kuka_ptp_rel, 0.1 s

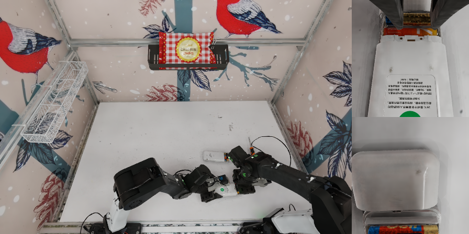R joints 29 78 40 -53 0 115, 168 -216 35, -1 0 -100, -100 -6 1, 20. L joints -63 113 47 27 18 13, 165 -127 17, 6 -79 -60, -100 -8 1, 54. Camera -126 70 885, 64 -1 -77, -1 -100 0

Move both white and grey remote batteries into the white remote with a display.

R: PTP_REL {A1 -0.50, A2 -0.15, A3 -0.10, A4 -0.04, A5 0.00, A6 -0.52}
R: GRIP(19.5)
L: GRIP(42.1)
